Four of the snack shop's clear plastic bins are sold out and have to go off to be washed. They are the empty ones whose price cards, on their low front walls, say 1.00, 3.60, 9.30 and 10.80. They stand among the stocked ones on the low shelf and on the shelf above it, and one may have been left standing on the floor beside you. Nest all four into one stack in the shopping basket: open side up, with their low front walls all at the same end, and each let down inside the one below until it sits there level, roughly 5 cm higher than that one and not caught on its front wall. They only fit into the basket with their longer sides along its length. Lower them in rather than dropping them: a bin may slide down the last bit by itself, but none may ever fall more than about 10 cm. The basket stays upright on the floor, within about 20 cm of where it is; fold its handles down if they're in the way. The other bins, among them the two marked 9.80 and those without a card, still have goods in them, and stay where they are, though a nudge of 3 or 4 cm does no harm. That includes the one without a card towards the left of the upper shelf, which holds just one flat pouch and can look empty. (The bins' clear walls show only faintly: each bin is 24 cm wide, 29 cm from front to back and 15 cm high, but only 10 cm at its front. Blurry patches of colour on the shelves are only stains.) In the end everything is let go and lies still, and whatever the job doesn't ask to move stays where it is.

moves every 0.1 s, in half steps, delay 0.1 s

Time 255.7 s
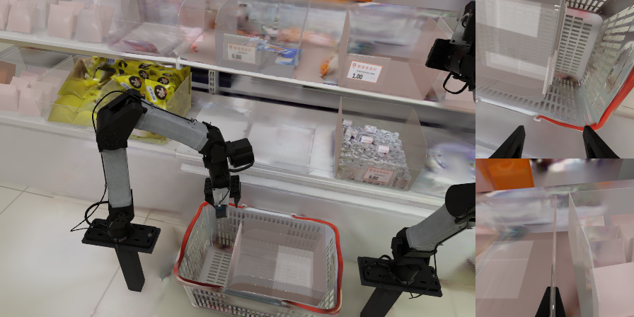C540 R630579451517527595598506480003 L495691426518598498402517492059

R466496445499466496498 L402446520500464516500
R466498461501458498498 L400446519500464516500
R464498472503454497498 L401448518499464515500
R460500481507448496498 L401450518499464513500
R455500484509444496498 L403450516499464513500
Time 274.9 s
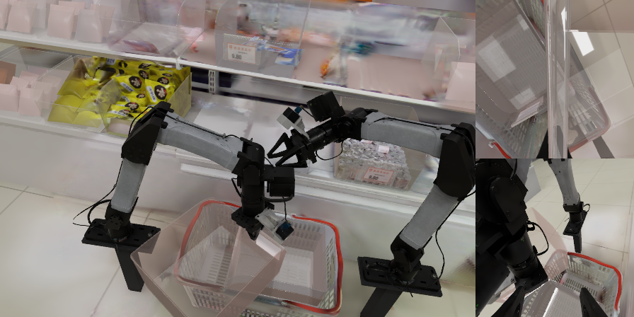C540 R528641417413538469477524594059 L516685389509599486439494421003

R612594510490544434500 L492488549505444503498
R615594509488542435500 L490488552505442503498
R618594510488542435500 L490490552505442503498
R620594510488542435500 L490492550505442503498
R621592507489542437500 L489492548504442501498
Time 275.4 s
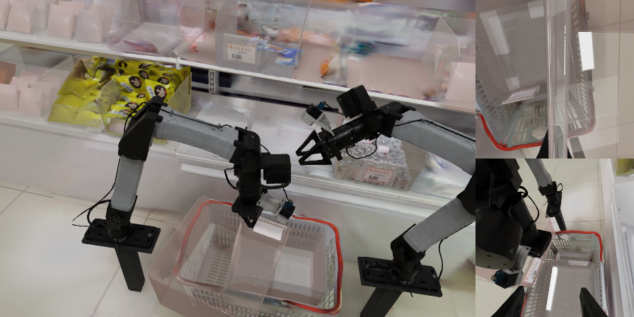C540 R548641419417555494512529595059 L514682397509599489473492404003

R623588505491540436500 L491492546504442499498
R624586502491540436500 L492490543504442499498
R626584502491538436500 L495490540503444497498
R628580501491538438500 L499490539505444495498
R628572501491538438500 L501490539505444495498
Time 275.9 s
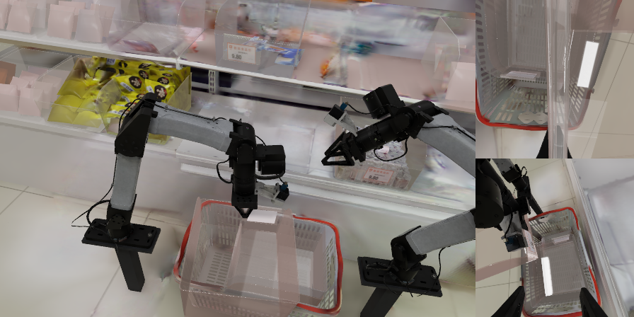C540 R567642421429569515543525587059 L509680403506600493507492401003

R629566497491538438500 L501488537505444495498
R629560495491536438500 L505488536504444493498
R631558495491536438500 L507488535504442491498
R632556492491536438500 L508490533506444490498
R633554490489534437500 L510490533505444488498
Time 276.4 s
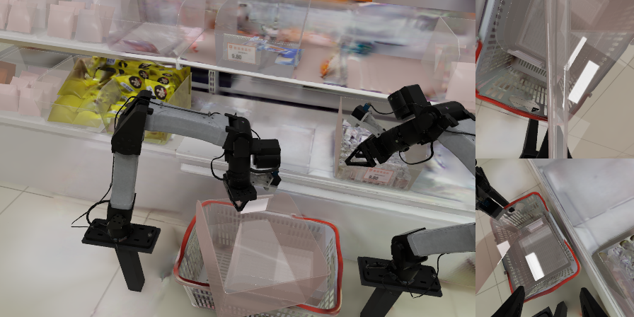C540 R583642422447578532566515573059 L506678406503600494538493408003

R632552486489534437500 L512492532507444488498
R632548486487534437500 L516492531507444486498
R632546482485534438500 L518492533507444486498
R617544483484528442500 L522492532507444486498
R600542481483520447500 L526494531508444484498
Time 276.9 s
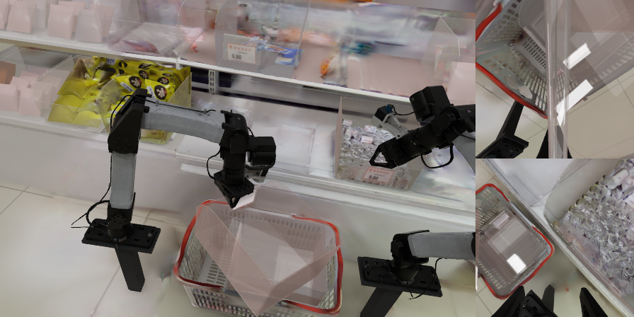C540 R603641421474584548586497551059 L501678409498600495570497429003

R574544482478508454500 L528496530508444484498
R556544484478502460500 L530498530510446481498
R544544485477498465500 L532502529510446481498
R540542486478496468500 L534504531510446481498
R536542487478494470500 L538512530510446481498
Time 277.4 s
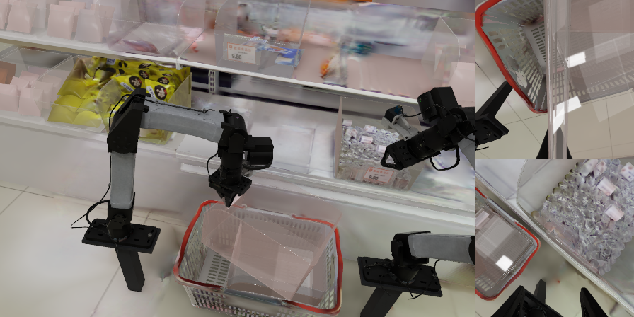C540 R608642421481585549588493546059 L498679409494600494590503457003

R536542487476494471500 L542518529509446479498
R530538488479494472500 L546530528511456477498
R524532490484494477500 L552534526510468475498
R518520491492494483500 L558532527512478472498
R513512493496496491500 L564528527513486470498
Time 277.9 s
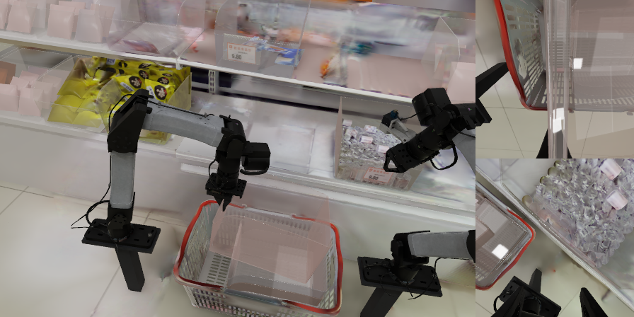C540 R611646419490591540586488549059 L495684409491599492598508482003

R505506497 L567524529513492468498
L567524529515496469498
L565524529515500469498
L563524532516502471498
L563526530516504471498
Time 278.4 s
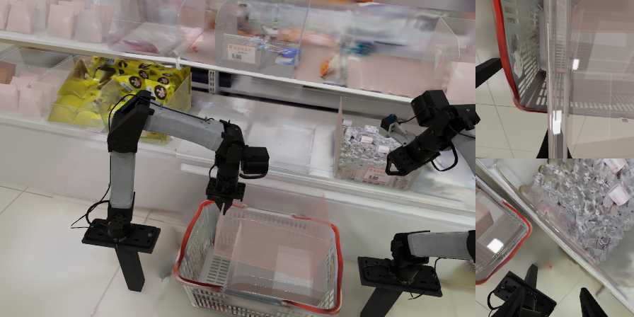C540 R612647419491591539585486550059 L496687409492599491599506487003

L561522530516506471498
L561518532516506471498
L561514532516506473498
L563510532516506473498
L563510532516506473498
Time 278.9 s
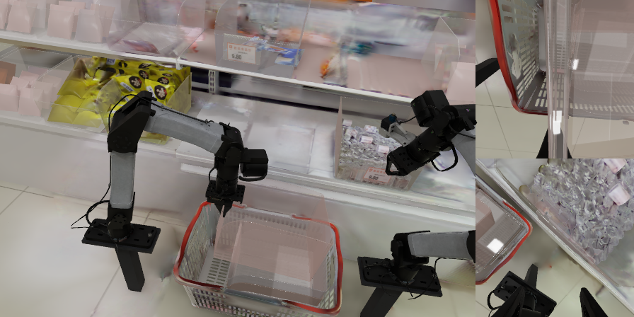C540 R612647419491591539585486550059 L496689409493599491599506487003

L561510532516506473498
L561510530516506473498
L554510528515504476498
L548508521511504479498
L541504515508502482498
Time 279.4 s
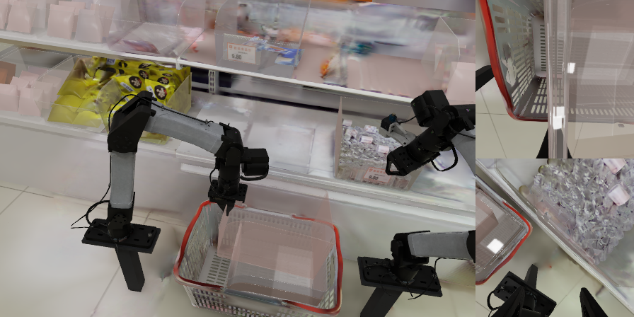C540 R612647419491591540585486550059 L499690412499600496599501484003

L535502510504500484498
L530500505503500487498
L521498503500498492498
L515498501
L506498501
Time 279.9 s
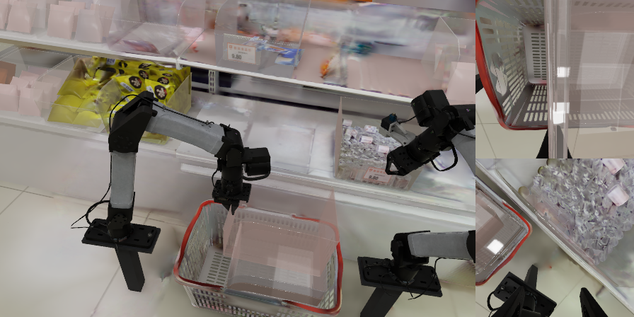C540 R612647419491591540586486550059 L503691413503600498599496484003

L504496499
L503494497
L503494497
L503494497
L503494497
L503494497
L503496497
L503496497
L503496497
L502496500
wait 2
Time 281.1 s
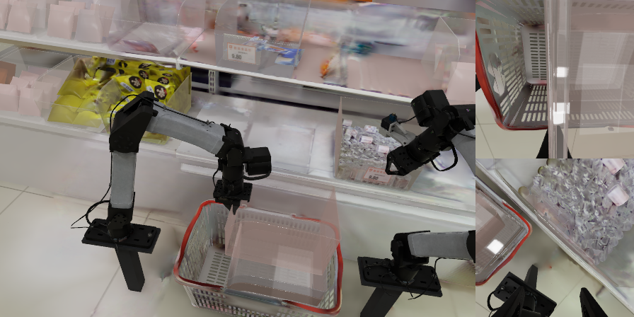C540 R612647419491591540586486550059 L504690413504600498599496484003

hold
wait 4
L507512502
L514524505502502500498
L514544505
L514554505
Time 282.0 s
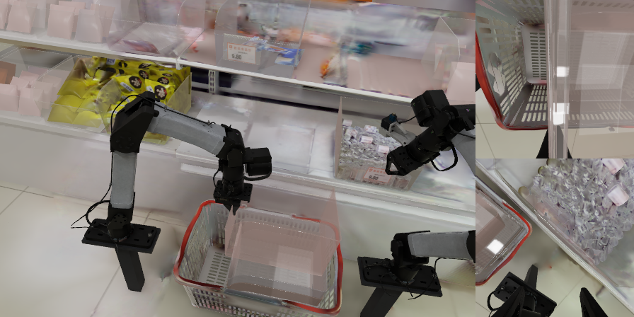C540 R612647419491591540586486550059 L505693413503600498599496484003

L507556504
L501554504
L495544503
L495540503
L497536503
